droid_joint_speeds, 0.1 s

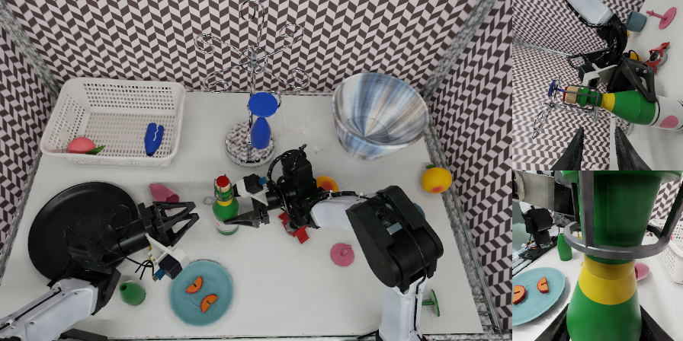R joints 28 119 58 35 -71 -27, 308 41 103, -19 97 -14, 98 20 4, 61. L joints -13 71 15 54 50 77, 264 111 184, 45 -89 -3, -24 -9 -97, 34. Camera -12 4 851, 49 -4 -87, -2 -100 3

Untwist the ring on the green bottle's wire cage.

[0.00, 0.00, 0.00, 0.00, 0.00, 0.00, 0.78, -0.16, 0.22, 0.10, 0.08, -0.12, 0.40, 0.64]
